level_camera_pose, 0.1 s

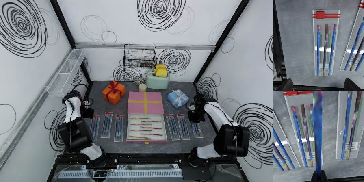R 429 775 357, 0 100 -3, 99 -1 -14, 6. L -343 751 367, 0 100 1, 100 0 10, 72. Camera 884, 2 77 64, 100 -2 0
R607694339500600497599499486006 L414688342500600501600500510072

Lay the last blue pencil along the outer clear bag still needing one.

R624700340501600498600499494000 L414688342500600501600500510073
